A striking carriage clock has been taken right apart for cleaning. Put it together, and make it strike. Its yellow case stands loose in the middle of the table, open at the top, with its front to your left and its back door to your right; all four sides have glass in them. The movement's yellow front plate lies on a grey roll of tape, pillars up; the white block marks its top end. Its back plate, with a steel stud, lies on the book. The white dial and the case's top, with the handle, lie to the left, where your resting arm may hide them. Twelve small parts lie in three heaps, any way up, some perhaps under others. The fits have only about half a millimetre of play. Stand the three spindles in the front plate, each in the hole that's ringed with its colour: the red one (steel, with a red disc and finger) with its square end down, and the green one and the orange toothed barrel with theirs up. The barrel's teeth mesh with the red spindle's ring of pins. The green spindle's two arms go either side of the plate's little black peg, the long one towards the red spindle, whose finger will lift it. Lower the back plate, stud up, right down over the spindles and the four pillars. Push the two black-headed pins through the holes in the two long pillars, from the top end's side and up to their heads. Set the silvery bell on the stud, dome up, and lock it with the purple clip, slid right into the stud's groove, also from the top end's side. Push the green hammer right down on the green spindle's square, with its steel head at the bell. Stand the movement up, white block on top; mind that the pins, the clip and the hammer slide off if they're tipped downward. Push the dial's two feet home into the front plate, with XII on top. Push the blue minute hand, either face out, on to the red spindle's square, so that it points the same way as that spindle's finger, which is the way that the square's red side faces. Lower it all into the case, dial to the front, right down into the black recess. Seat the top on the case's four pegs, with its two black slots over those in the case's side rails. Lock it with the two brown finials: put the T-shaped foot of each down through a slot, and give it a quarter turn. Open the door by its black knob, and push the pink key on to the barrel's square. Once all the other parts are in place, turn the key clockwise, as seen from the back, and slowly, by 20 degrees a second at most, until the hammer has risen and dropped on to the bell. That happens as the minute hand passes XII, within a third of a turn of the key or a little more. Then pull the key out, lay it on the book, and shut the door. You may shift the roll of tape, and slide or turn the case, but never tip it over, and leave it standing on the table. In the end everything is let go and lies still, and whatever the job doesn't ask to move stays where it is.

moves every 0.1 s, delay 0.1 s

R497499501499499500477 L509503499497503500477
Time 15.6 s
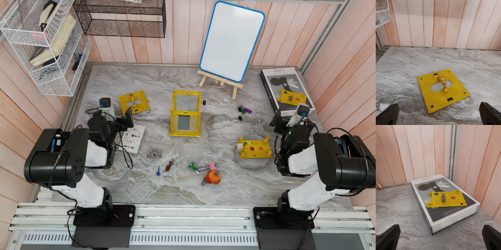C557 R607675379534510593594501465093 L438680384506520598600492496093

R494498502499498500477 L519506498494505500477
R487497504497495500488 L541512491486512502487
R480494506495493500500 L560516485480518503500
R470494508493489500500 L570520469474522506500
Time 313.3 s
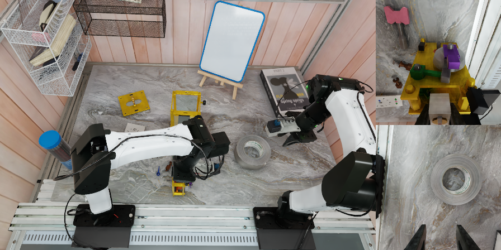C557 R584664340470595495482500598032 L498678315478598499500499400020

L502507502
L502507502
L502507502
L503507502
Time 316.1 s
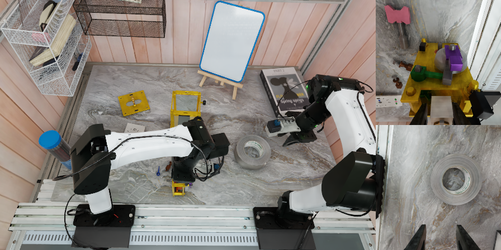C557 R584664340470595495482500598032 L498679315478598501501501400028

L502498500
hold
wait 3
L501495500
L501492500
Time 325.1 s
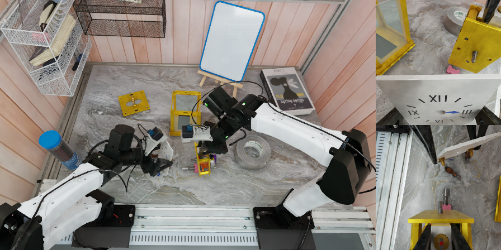C557 R516669333451586487486507599020 L489681334580551531545482413080

R495471513506489512490 L532467496530517479490
R492474509506492511490 L530468501525512483490
R490476506505494511490 L530467505521508486490
R489477507505496511490 L526463508519505487490
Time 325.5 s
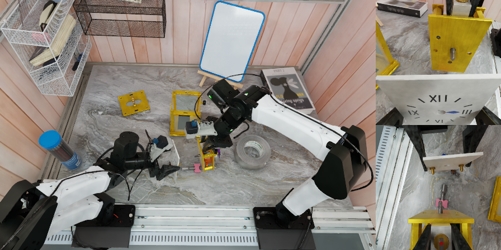C557 R518667335451586483478507597020 L497683332589538525531490405080

R487477508505497512490 L521462510517502488490
R487477509506498512490 L514465510514500490490
R486477510506498512490 L510468509512500491490
R488479509506498511490 L508470508510500492490
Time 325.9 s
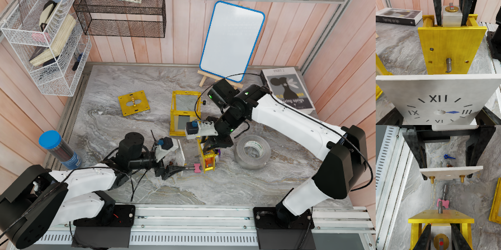C557 R518666334451585482477507597020 L501681332591533524527495404080

R490483507505499509490 L507471507509500492490
R494489504504499506490 L507472507509500492490
R498493501502500503490 L507472507509500492490
R500494500 L507474506509500493490
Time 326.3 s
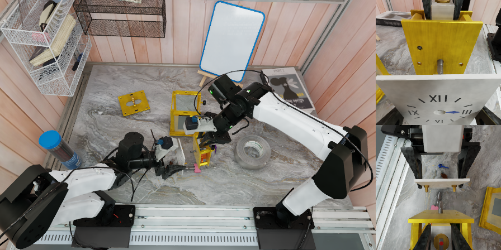C557 R515662337445582484475502597020 L502679333592530525527497404080

R501495500 L505480504507500495490
R501497500 L503487502504500497490
L501495501
hold
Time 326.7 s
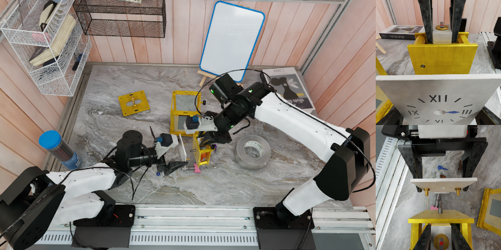C557 R515661337444581485475500597020 L503674334593524526527501404080

hold
L499502499
L499502499
L499502499
L499502499
L499503499
L499503499
L500503500
L500502500
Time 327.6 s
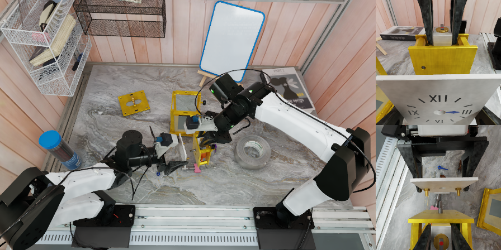C557 R515661337444581485475500597020 L503674334593524526527501404080

hold
hold
hold
hold
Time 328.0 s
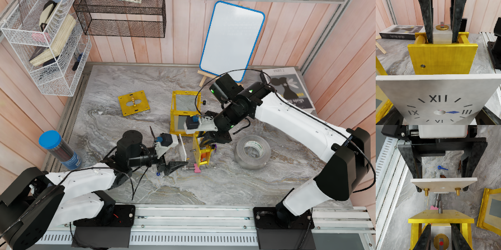C557 R515661337443581485475500597020 L503674334593525526527501404080

hold
L501500499
L503500498501501499490
L505501497
L507501498
L508499499
L508498501502500498490
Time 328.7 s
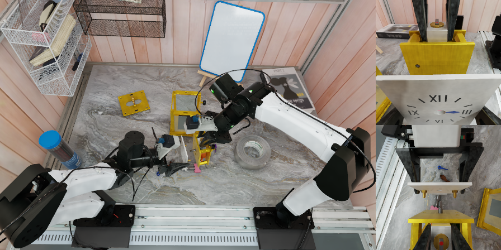C557 R515661337443581485475500597020 L505675333594526524525500403080

L508496503502500497490
L508495505502499497490
L507493505502499497490
L506491504503499497490
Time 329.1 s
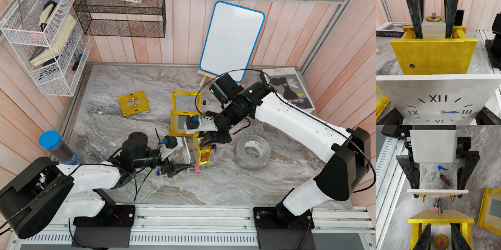C557 R515661337443581485475500597020 L507676333594526524525500403080

L504492503503499497490
L503494502502499498490
L502495502
L501496502
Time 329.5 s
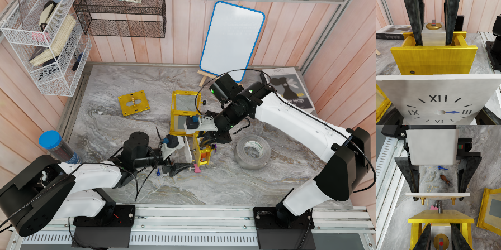C557 R515661337443581485475500597020 L508676333594525524525501403080

L501496502
L501496501
L501497501
hold
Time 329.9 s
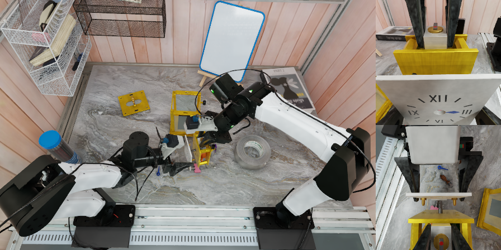C557 R515661337443581485475500597020 L508675334594524525526501403080

hold
hold
hold
hold
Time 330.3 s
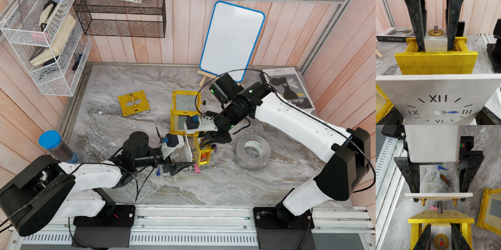C557 R515661337443581485475500597020 L508674334594523525526501403080

L499501502
L499501504
L499500504
L499499502
L498499501
L498500500
